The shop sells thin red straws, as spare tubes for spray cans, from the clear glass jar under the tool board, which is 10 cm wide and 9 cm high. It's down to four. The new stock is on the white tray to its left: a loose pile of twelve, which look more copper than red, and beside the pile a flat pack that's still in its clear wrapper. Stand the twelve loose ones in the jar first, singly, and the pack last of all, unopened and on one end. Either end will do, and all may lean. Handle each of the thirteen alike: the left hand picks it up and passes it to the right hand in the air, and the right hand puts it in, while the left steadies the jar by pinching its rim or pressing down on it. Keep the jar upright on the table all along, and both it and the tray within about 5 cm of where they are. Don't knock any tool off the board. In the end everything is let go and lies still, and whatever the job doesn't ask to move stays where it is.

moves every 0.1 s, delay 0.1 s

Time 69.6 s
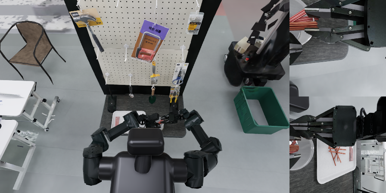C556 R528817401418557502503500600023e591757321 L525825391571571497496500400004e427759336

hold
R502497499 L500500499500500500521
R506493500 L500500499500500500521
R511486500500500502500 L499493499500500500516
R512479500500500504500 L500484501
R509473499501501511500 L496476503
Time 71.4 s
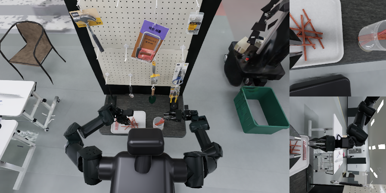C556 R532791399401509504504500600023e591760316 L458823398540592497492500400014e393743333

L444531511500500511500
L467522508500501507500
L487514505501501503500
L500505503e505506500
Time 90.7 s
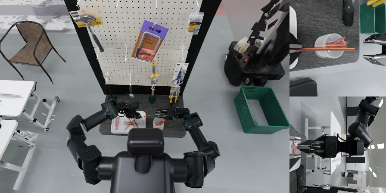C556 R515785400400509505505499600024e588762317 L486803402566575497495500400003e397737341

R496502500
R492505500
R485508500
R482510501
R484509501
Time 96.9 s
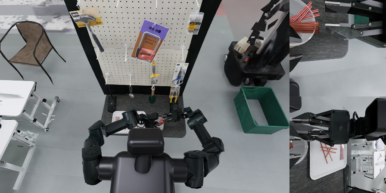C556 R531807402412547502502500600024e593756320 L523821390570571496496499400023e421752342

R503472496500502520500 L462487505502501502500
R502473496501502519500 L441495506501501509490
R502473495501501519500 L431496506501502514490
R502481497500501513500 L426496514502502517493
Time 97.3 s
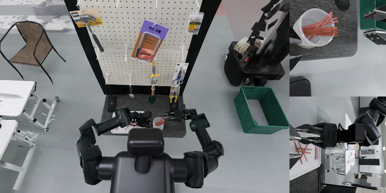C556 R532796400403523503503500600024e592758317 L508818391566575496495499400021e410748341

R501490499500501508500 L427496518502502518500
R501495500500500504500 L427504524503502518500e482482500
L427513526503503518500e488488499
L428523524502502518500
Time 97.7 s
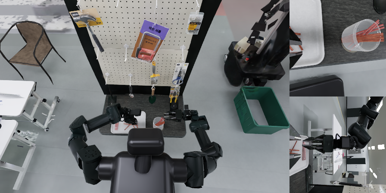C556 R532790399400509504504500600024e591760316 L473820398541591496491500400014e399738341

L428527525503501518500
L445528521502501515500
L460526518501501511500
L484514511501501505500
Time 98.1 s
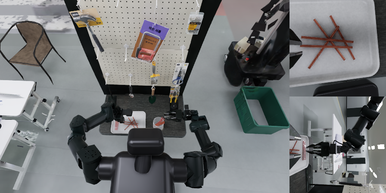C556 R532790399400509504504500600024e591760316 L447832407519598498489500401014e399737342

L495504505
L503499503
L502498502
L502498501
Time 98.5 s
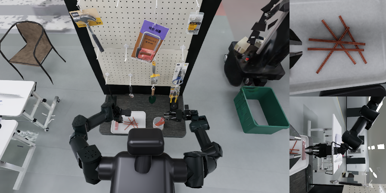C556 R532790399400509504504500600024e591760316 L444835409516599498489500401014e401738343

L502498501
L502498501
L502499501
L501499502
L501499501
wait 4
L505503500
L509506499500501501500
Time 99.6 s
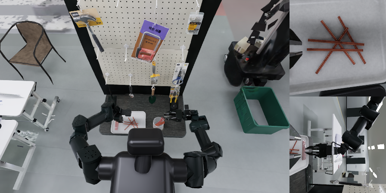C556 R532790399400509504504500600024e591760316 L445835409516599499489501401014e401738343

L514512497
L517518495
L513521494
L508521495
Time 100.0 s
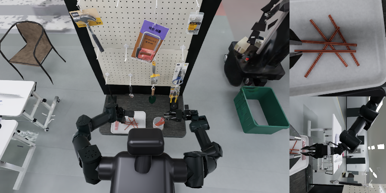C556 R532790399400509504504500600024e591760316 L450839409516599499487501401014e406740345

L502516497
L501512497
L499507498499500500486
L500505497499500500486
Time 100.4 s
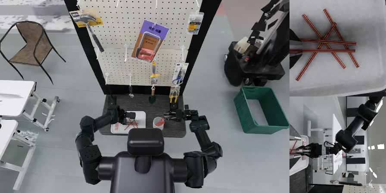C556 R532790399400509504504500600024e591760316 L452844408515599499488501401010e410743345

L500503498499500500494
L500502498
L499502498
L499502498
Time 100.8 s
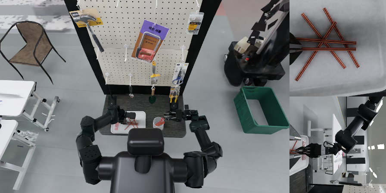C556 R532790399400509504504500600024e591760316 L452845408516599498487500401003e410743345

L499502498
L499501498
L499501498
L499501498
L499495498
L499489498
R495498500 L505475500
R491497501 L510464502
R482495501 L532450500501500493497
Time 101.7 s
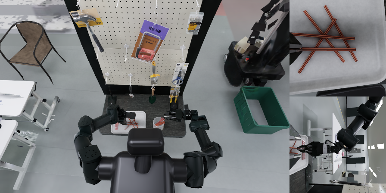C556 R532790399400509504504500600024e591760316 L452841406515599496488498401003e407742344

R475494501 L549440496500499486497
R472492500 L559437496500497477497
R473492500 L559440497500496471497
R476493500 L551449498500495471497
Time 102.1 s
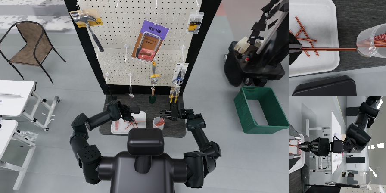C556 R522787400400509505505501600024e589761316 L472818403539592495491499400003e401737344

R479494500 L545456500499496473497
R488497500 L524474501500498484497
R495499499 L507489503501499495497e500507495
L501496502e501505497
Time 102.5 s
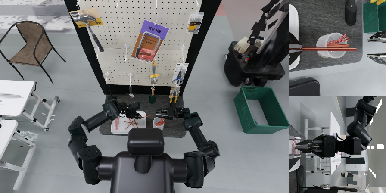C556 R516785401400508504504500600024e588761317 L486804402564577497495500400003e399739340

L503496501
L502497501
L502497502
L501497502
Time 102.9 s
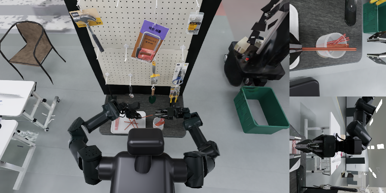C556 R516785401400508504504500600024e588761317 L487804402564577497495499400003e399741339

L501497502
L500498502
L500498502
L500498501
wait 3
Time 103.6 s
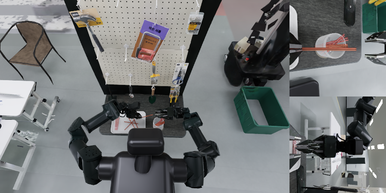C556 R516785401400509504504500600024e588761317 L487803402564577497495500400003e399741340

hold
R495503500
R491505500
R484509500
R481511500
R483509500
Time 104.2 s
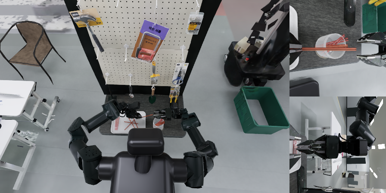C556 R512787401400509504504500600024e586762318 L487803402564577497495500400003e399741340

R487506501501501500500
R493503502501501500476
R497501500500500500476
R499500500500500500486
